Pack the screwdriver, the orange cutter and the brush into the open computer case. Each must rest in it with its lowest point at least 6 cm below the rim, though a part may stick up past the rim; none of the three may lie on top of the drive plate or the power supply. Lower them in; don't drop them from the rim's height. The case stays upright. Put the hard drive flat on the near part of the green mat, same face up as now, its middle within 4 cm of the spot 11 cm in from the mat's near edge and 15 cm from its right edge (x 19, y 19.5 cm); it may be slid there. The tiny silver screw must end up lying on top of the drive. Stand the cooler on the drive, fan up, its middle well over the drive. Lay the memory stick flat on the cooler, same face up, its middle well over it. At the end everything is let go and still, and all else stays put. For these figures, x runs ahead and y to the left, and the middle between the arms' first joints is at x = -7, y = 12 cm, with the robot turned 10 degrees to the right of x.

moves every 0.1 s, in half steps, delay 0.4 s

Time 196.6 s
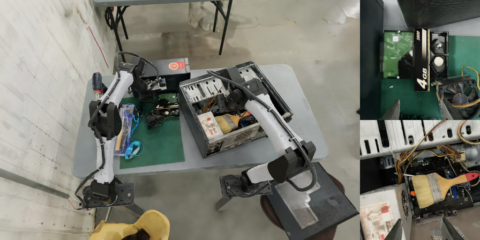C560 R548687375496592539598496519044 L467721409547588507514500401049

R498496500
R500496500
hold
hold
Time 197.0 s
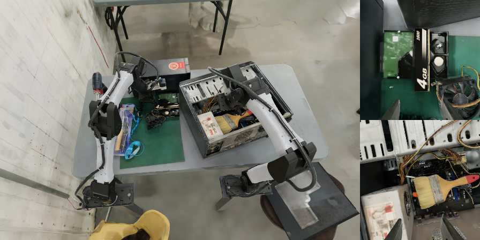C560 R547685376493591540598499519044 L467721409547588507514500401049

hold
hold
hold
hold
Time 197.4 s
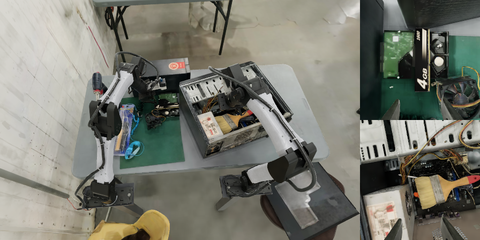C560 R547685376492591540598500520044 L467721409547588507514500401049

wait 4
L508516500
L518532501
L528548497
L534550495
L530550493494498502500
L524542495494496502500
L516534497496494502500
L512526499498494502500
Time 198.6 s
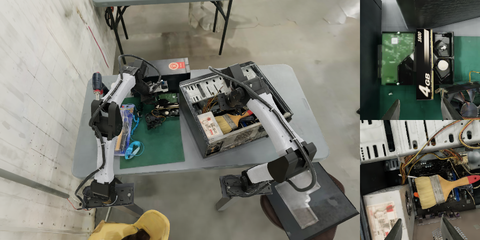C560 R547685376492591540598500520044 L470727410547588508513502401049

L510520498
L510516500
L508516500
L508518500
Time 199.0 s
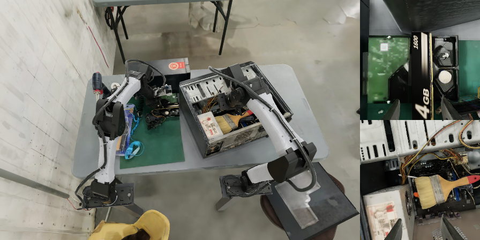C560 R547685376492591540598500520044 L474734409548588507513501401049

L506512498
L506512498
L506510500
L504508500
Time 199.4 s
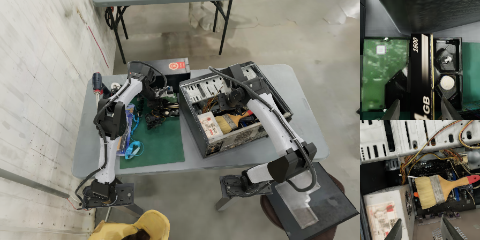C560 R547684376492591540598500520044 L475737409548588507513501401049

L502508498
L502504500
L502504498
L502504498
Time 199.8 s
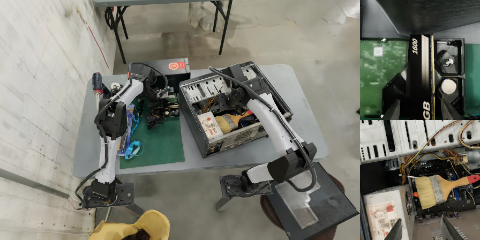C560 R547684376492591540598500520044 L476738409548588507514501401049

L500504498
L500504498
L500504498
L500504498498500502472
L500504498498500502472
